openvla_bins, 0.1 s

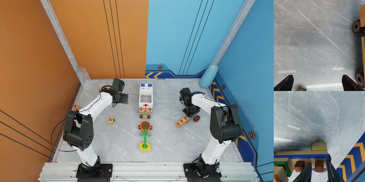R 399 163 919, 46 50 74, 77 -63 -5, 28. L -121 61 916, 5 17 98, 100 4 -6, 84. Camera 871, -1 -65 -76

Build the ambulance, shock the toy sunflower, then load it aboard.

125 124 120 127 128 128 78 128 128 128 128 128 128 229
